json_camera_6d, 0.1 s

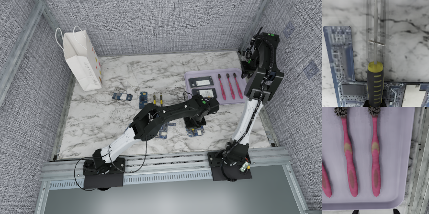R 477 -173 977, 2 50 86, 100 -5 1, 31. L 172 109 946, 2 48 88, 99 -16 6, 9. Camera 902, -2 -48 -88
{"right": {"position": [0.477, -0.173, 0.977], "rotation": [-0.045, -0.863, 0.503, 0.999, -0.049, 0.005], "gripper": 0.031}, "left": {"position": [0.172, 0.109, 0.946], "rotation": [-0.169, -0.862, 0.478, 0.985, -0.159, 0.061], "gripper": 0.009}}

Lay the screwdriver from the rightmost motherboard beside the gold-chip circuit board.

{"right": {"position": [0.477, -0.173, 0.977], "rotation": [-0.045, -0.863, 0.503, 0.999, -0.049, 0.005], "gripper": 0.031}, "left": {"position": [0.169, 0.102, 0.934], "rotation": [-0.168, -0.861, 0.481, 0.986, -0.153, 0.072], "gripper": 0.000}}
